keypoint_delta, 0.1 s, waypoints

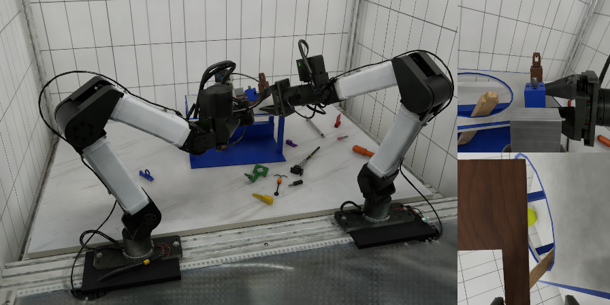R 97 469 1152, -79 34 51, 22 93 -28, 40. L 32 414 1012, 30 -1 95, 92 -28 -29, 24. Camera 685, 0 49 87, 100 0 0

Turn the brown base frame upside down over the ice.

R498492501500491502500501502 L500503500481511506525497492
